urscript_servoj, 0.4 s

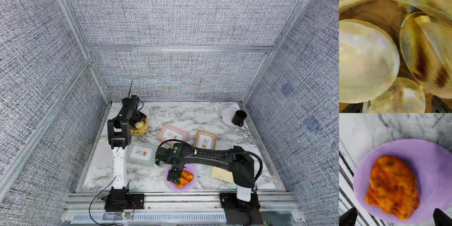R joints 70 111 87 -68 0 -4, 126 29 87, -1 -2 -100, 96 -29 0, 94. L joints -1 139 123 -71 4 -48, 483 288 46, 5 -7 -100, 73 -67 8, 78. Camera -125 71 886, 65 -1 -76, -1 -100 0
servoj([1.2160, 1.9295, 1.5245, -1.1903, -0.0036, -0.0664]) # right
rq_move(1) # right
servoj([-0.0189, 2.4346, 2.1520, -1.2468, 0.0639, -0.8412]) # left
rq_move(44) # left

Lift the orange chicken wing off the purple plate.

servoj([1.2243, 1.9662, 1.4190, -1.0445, 0.0081, -0.0818]) # right
rq_move(0) # right
rq_move(46) # left
